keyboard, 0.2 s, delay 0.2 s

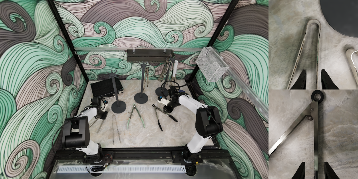R 270 819 466, -19 97 13, 64 2 77, 32. L -257 855 431, 7 95 30, 96 2 -28, 26. Camera 887, 0 76 65, 100 0 0

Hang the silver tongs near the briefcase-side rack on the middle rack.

R> x1 L> x1
